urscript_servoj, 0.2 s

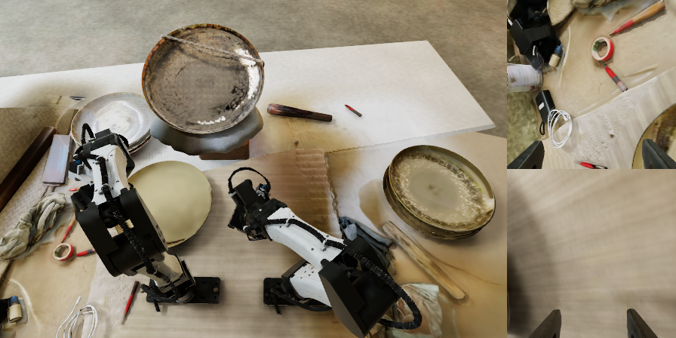R joints 40 65 31 -31 -4 59, 182 4 47, 28 31 -91, -27 -88 -39, 51. L joints 31 87 69 -71 -45 -27, 164 395 167, -35 62 -70, 71 -31 -63, 75. Camera -142 -46 858, 54 2 -84, 2 -100 -1
servoj([0.6940, 1.1337, 0.5334, -0.5380, -0.0656, 1.0350]) # right
rq_move(116) # right
servoj([0.5335, 1.5194, 1.1957, -1.2386, -0.7922, -0.4721]) # left
rq_move(51) # left

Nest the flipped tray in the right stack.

servoj([0.8283, 1.1186, 0.5289, -0.3932, -0.0483, 1.3052]) # right
rq_move(119) # right
servoj([0.5335, 1.5275, 1.2079, -1.2517, -0.8882, -0.4715]) # left
